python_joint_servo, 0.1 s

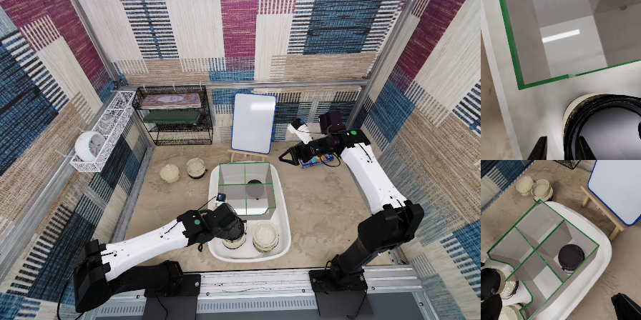R joints 9 93 101 -61 -38 -16, 374 -142 308, 35 69 -64, 68 -65 -33, 92. L joints -58 65 46 -49 -21 -39, 183 128 129, 48 -12 -87, -25 -97 -1, 26. Camera -138 43 891, 64 0 -77, -3 -100 -2
right.servo_j([0.159, 1.623, 1.756, -1.071, -0.671, -0.286])
right.gripper.move(0.092)
left.servo_j([-1.013, 1.129, 0.804, -0.848, -0.374, -0.683])
left.gripper.move(0.026)

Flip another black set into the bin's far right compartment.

left.servo_j([-1.008, 1.136, 0.802, -0.834, -0.358, -0.671])
